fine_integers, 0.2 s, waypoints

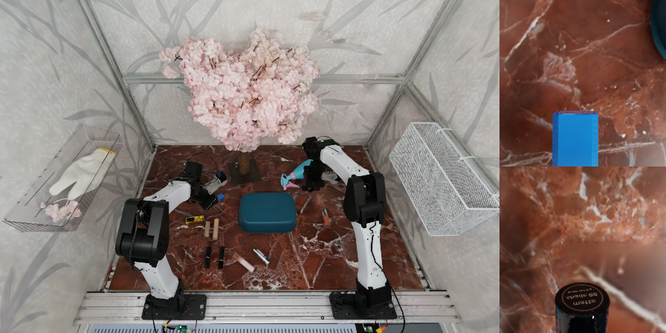R 437 -198 63, -2 0 -100, -100 -4 2, 19. L 377 209 62, 31 -35 -88, -74 -68 1, 19. Camera -117 60 889, 63 0 -77, 0 -100 0
43690,-19801,6314,22609,-21653,-277,1937,37703,20892,6219,26261,-11501,6423,1889

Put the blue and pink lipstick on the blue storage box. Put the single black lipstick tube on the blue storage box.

42693,-18798,7814,24899,-19542,-659,1364,34701,19899,8219,27504,-9646,5635,1405
